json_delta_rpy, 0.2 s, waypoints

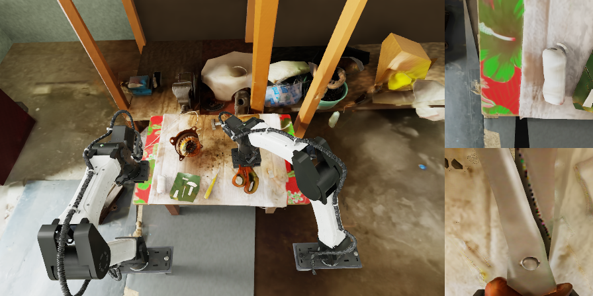R 321 -57 46, 0 0 -100, 7 -100 0, 52. L 245 311 132, 17 0 -99, 0 -100 0, 20. Camera -114 24 916, 51 0 -86, -2 -100 -2

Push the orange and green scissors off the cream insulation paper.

{"right": {"position": {"x": -3.9, "y": 5.2, "z": -28.9}, "rotation": {"roll": -0.1, "pitch": 0.6, "yaw": -0.7}, "grip": 0.44}, "left": {"rotation": {"roll": -0.1, "pitch": 0.0, "yaw": 0.0}}}
